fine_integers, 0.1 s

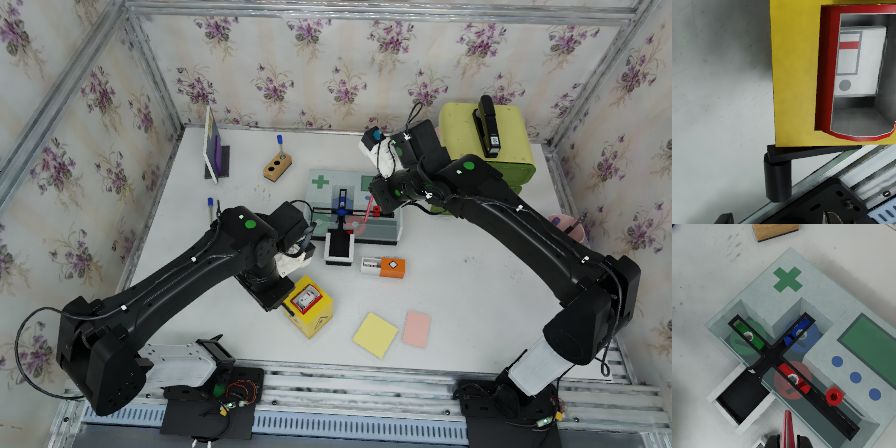R 346 -10 251, 50 46 -74, 67 -74 -1, 6. L 145 190 141, 0 -1 -100, -67 -74 1, 40. Camera -157 49 885, 54 2 -84, 5 -100 1
34592,-991,25120,-25258,-9692,-9746,640,14455,19044,14076,29252,-11247,-2,4043

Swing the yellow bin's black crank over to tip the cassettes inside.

36529,2111,25760,-25334,-9243,-10096,0,14391,19231,12562,29363,-11144,3,4018
